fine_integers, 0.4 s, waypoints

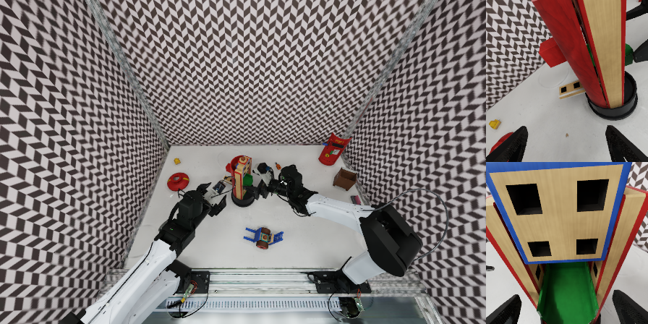R 350 39 189, 45 86 -25, 88 -47 0, 90. L 292 180 193, 85 -33 -42, -50 -76 -41, 77. Camera -44 66 797, 63 1 -78, 0 -100 -1
35000,3856,18926,-17825,-10731,-13783,9036,29206,17987,19326,-23782,10606,-16727,7713

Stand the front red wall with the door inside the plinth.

33234,-398,18878,-18291,-10694,-13592,9122,29219,17996,19343,-23777,10607,-16728,7772
